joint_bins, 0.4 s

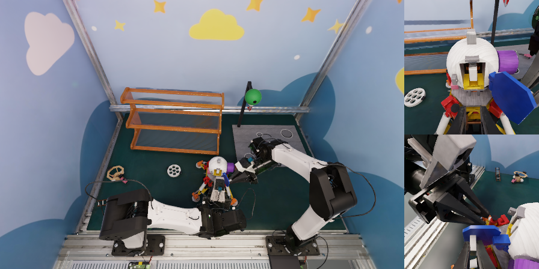R joints 20 95 65 -66 -70 -98, 200 -60 185, -36 87 -34, 92 38 0, 6. L joints -84 93 49 -10 -73 -50, 190 -1 167, 97 -8 -23, -9 -99 -3, 19. Camera -138 74 882, 64 -2 -77, 0 -100 2

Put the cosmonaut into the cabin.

128 128 128 128 128 128 0 128 128 128 128 128 128 51
